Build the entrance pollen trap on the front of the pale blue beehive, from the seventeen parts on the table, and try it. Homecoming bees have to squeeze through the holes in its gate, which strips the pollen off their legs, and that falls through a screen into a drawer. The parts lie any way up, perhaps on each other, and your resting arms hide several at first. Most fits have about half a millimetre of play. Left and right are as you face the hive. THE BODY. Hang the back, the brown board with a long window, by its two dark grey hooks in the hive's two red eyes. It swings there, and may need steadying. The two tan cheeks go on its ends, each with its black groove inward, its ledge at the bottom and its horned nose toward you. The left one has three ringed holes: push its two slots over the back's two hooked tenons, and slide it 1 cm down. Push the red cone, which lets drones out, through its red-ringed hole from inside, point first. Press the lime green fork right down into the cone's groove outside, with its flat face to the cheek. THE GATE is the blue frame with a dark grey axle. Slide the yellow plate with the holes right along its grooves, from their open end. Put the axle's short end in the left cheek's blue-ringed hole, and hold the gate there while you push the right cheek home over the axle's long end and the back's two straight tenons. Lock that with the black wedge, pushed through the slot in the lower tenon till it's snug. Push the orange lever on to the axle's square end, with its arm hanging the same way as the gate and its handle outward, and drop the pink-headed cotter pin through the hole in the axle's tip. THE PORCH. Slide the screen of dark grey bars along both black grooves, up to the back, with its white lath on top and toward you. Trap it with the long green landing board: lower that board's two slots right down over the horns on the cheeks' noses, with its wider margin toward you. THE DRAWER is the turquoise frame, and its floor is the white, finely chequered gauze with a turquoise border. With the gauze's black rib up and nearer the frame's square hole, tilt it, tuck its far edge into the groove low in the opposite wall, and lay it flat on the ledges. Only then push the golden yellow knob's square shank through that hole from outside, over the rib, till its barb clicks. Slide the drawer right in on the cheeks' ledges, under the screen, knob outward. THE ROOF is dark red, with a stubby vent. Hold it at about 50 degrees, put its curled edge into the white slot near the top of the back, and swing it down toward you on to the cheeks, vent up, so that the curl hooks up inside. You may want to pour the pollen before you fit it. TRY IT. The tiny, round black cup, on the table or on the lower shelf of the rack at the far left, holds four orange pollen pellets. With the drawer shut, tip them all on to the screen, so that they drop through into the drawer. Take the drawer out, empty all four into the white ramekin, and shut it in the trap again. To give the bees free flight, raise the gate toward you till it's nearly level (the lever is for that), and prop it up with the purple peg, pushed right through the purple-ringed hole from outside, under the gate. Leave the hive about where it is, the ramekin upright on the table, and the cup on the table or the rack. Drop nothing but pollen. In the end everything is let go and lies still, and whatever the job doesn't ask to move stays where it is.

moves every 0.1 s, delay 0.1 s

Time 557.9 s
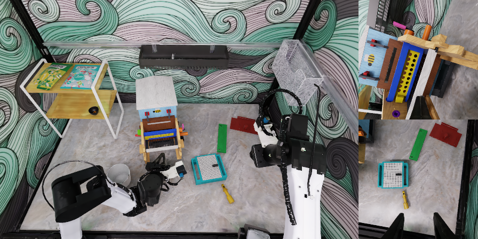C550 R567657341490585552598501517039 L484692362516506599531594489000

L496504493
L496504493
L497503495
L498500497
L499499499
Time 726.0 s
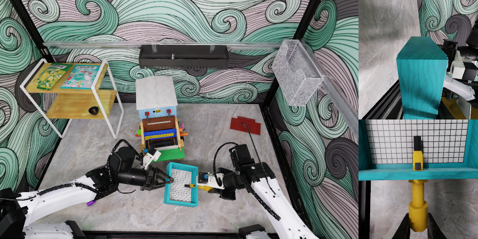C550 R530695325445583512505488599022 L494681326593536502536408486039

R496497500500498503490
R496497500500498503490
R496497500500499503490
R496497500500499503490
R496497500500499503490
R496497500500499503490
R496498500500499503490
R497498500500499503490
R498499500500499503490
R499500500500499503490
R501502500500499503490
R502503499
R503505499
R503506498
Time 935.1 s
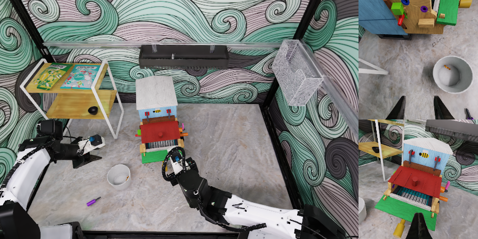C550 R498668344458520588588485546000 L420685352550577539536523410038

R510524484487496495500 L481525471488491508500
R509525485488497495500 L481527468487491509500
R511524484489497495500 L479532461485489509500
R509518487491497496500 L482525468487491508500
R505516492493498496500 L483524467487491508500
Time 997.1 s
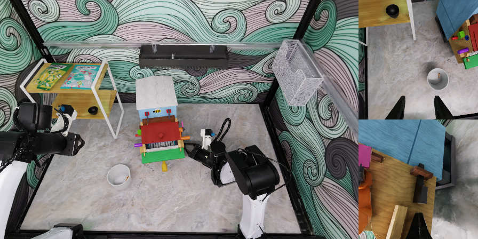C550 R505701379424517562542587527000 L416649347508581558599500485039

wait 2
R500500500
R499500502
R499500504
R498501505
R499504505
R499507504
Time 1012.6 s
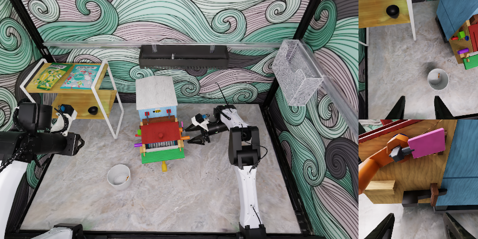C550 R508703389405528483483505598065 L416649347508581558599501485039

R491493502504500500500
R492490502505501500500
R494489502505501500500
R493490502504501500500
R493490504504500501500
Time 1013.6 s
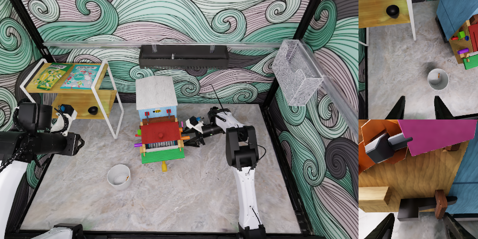C550 R504705388406529483484505599065 L416649347508581558599501485039

R499487503504500501500
R499486503504500501500
R499488502503500501500
R499491502
R499495502
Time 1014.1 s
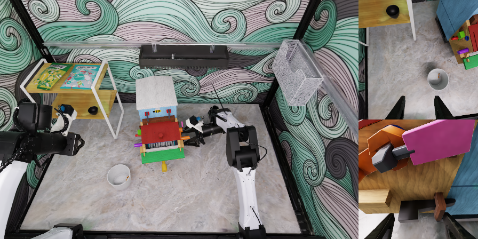C550 R503702389406529484484502599065 L416649347508581558599501485039

R499498501
hold
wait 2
R500500500500500500494
R500501500500500500494
R500501500500500500488
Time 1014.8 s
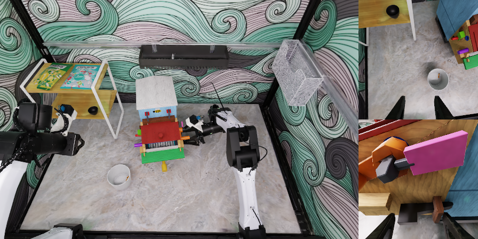C550 R503702389405528484484501599060 L416649347508581558599501485039

R500501500500500500488
R500501500500500500488
R501501499499500500488
R501500498499500500488
R501501498499500500488
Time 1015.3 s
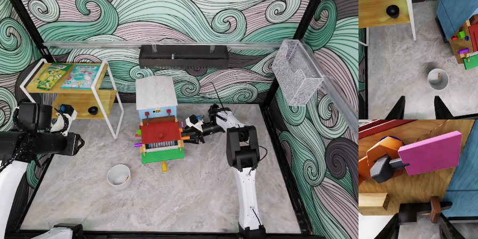C550 R503702390405528484484501599049 L416649347508581558599501485039

R501501498499500500494
R501501498499500500494
R501501498500500500494
R501501498500500500504
hold
hold
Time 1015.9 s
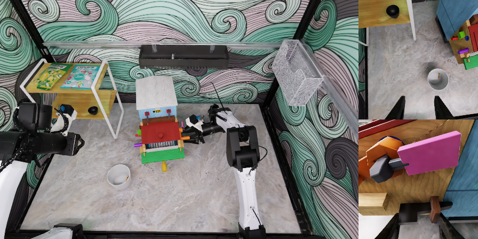C550 R503702389405528484484501599048 L416649347508581558599501485039

hold
hold
hold
hold
hold
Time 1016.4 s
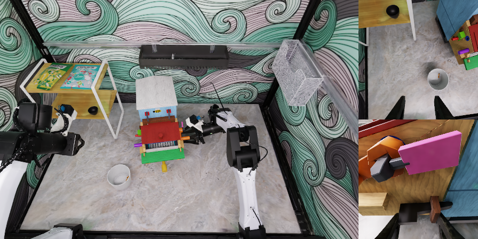C550 R503702389405528484484502599048 L416649347508581558599501485039

hold
R500501501501499499518
R500501501501499499518
R500501501500500499512
R500501503
R500501503
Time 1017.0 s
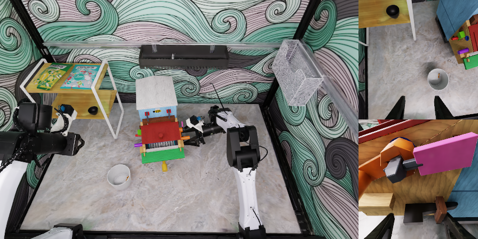C550 R503702388405528484483501599065 L416649347508581558599501485039

R500501504
R500501503
R500501503
R500502502
hold
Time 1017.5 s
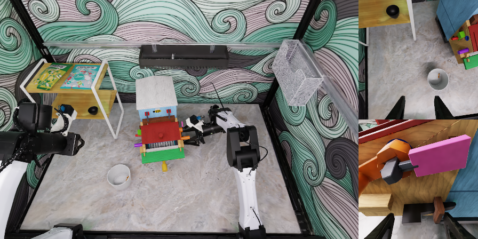C550 R503702389405528484484501599065 L416649347508581558599501485039

hold
hold
R503500501
R506499501
R511498501
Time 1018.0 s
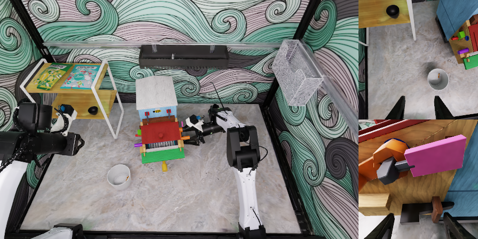C550 R503701390405529485484499599065 L416649347508581558599501485039

R513500499
R516504499496500500500
R515507497495500500500
R512512495493499500500
R511513494493499500500
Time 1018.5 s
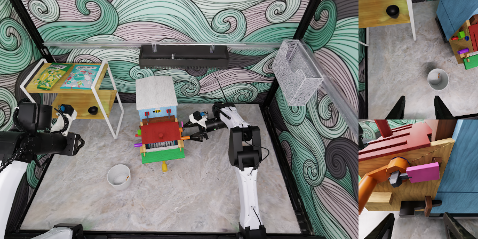C550 R508696391405529485484496599065 L416649347508581558599501485039

R510512495494499500500
R511512495494500500500
R509512496494500500500
R506513496495500500500
R503514496495499500500
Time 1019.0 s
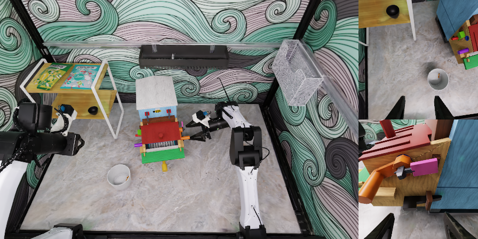C550 R510696391405529485484496599065 L416649347508581558599501485039

R502515495494499499500
R502514496494500499500
R502514496494500500500
R502513496495500500500
R502511497496500500500
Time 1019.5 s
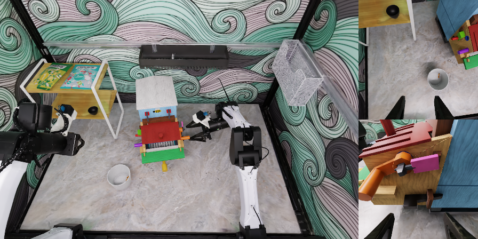C550 R510698391406529484483499599065 L416649347508581558599501485039

R502506498
R501501499
hold
hold
R500498500
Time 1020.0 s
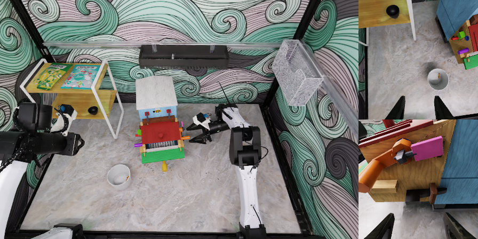C550 R511700390406528483483502599065 L416649347508581558599501485039

R500498500
R500498500
R500498500
R499497501
R500497501
R500497501
R504492502500502497500 L503500509502502503461
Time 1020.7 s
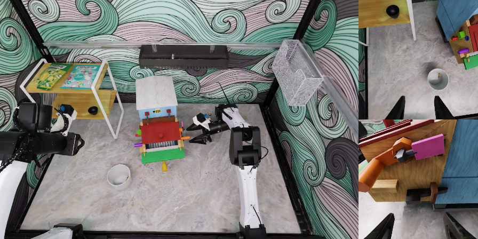C550 R511700390406528483483502599065 L416649347508581558599501485039

R509488503498503494500 L507501518505504506461
R515481504497506490500 L513500531508507509481
R520473505497508488500 L519501540511509512500
R519469505499508488500 L517501539511508512500
R520470505498509488500 L519500539513507512500
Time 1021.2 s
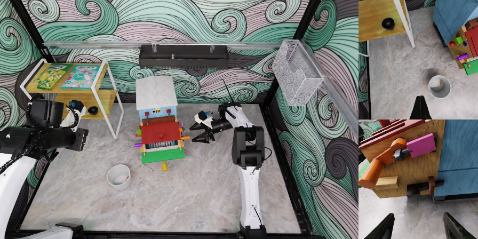C550 R516696391408536488490508599065 L422650356507578562597510476000

R520476504497510487500 L521496539515507512500
R520480504495510487500 L524495538515507511500
R521479504496512487500 L528495537516507511500
R521477505497513487500 L530494536516506511500
R522474505498514487500 L534494534517506511500
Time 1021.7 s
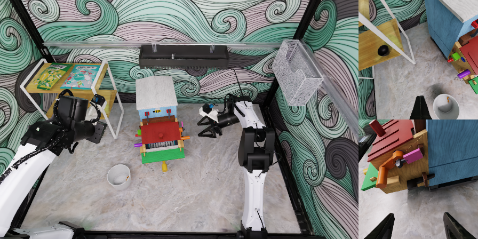C550 R524690391413549495503516599065 L433651368506569572591526468000

R522473506499515488500 L536492531518505510500
R523475506498515489500 L537492528518504509500
R523477505498516489500 L539491525518504508500
R517483505499512491500 L526491520515502505500
R517482505500513492500 L526491515514501504500
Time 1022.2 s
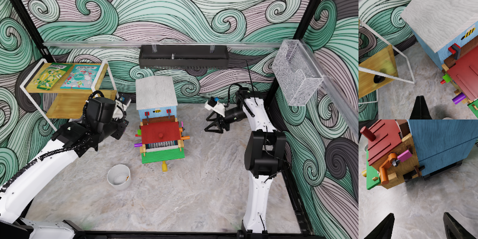C550 R532682392420560507522519596065 L449651376508556582584541464000

R518479505500514492500 L531491512515501504500
R521477505501516491500 L538491512516502505500
R524473505502518491500 L544495508516503504500
R524472505502518492500 L542495505516501503500
R524473505502518492500 L541492502517501502500
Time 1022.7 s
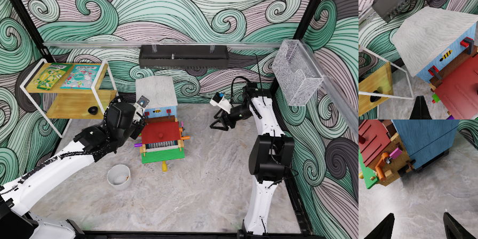C550 R539676392428567517540520590065 L464651379511544589579550466000

R521474502501518492500 L541491498517500501500
R519474499501519492500 L540491495516500500500
R517472495502519492500 L540492492516499500500
R513476498503514494500 L527492494512498499500
R511476493503514493500 L525494491512498498500
